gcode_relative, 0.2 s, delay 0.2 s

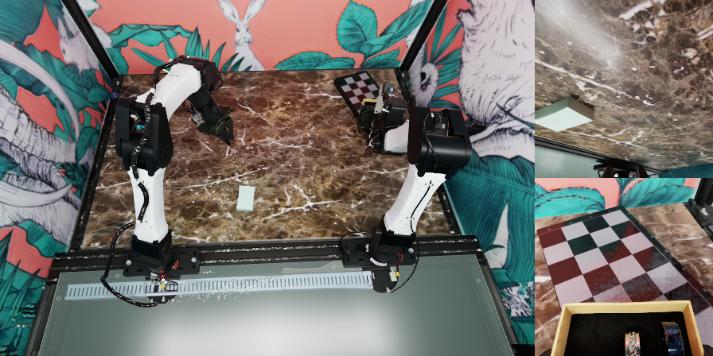R 474 -378 79, 89 -17 -42, -18 -98 2, 75. L 336 113 117, -27 -40 -88, 79 -61 3, 16. Camera -182 27 844, 47 -3 -88, -5 -100 1

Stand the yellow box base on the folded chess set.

T1 G91 G1 X-0.9 Y0.3 Z-7.1 A0.0 B0.7 C0.0 S72.9
T2 G91 G1 X0.0 Y0.0 Z0.0 A0.0 B0.0 C0.0 S16.1
